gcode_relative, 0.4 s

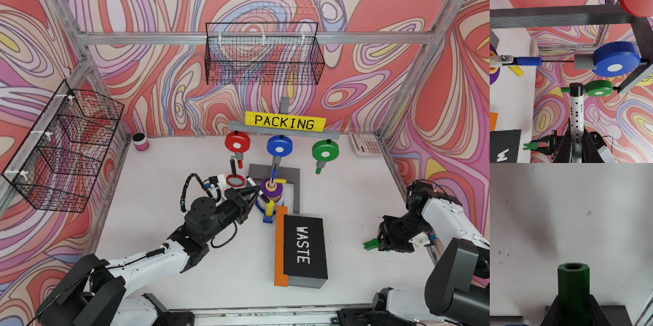R 196 -354 81, 0 19 -98, -100 10 2, 23. L 292 25 246, 65 -76 -2, 1 -1 100, 9. Camera -114 67 872, 63 -1 -78, -2 -100 0

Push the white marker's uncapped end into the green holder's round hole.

T1 G91 G1 X-0.1 Y0.4 Z0.5 A0.0 B0.0 C0.0 S0.0
T2 G91 G1 X0.0 Y0.0 Z0.0 A0.0 B0.0 C0.0 S0.0
